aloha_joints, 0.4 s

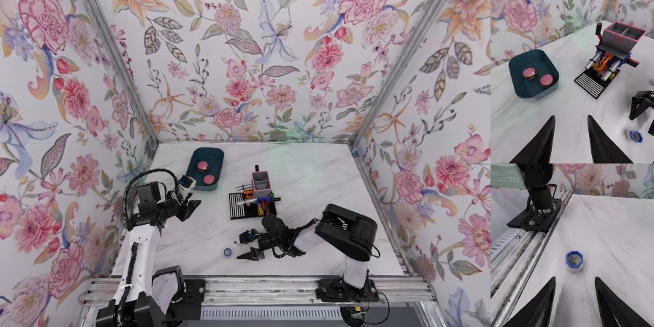R joints 57 110 33 44 -37 -22, 133 85 37, -13 89 -44, 99 15 1, 54. L joints 14 55 40 -33 41 37, 271 256 186, 64 -52 -57, -63 -78 0, 47. Camera -124 71 882, 63 -1 -77, 0 -100 1
[0.240, 0.963, 0.696, -0.581, 0.721, 0.650, 0.50, 0.986, 1.917, 0.577, 0.770, -0.642, -0.382, 0.58]

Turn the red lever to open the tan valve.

[0.136, 1.188, 0.985, -0.709, 0.711, 0.712, 0.33, 0.942, 1.667, 0.566, 0.433, -0.597, -0.374, 0.58]
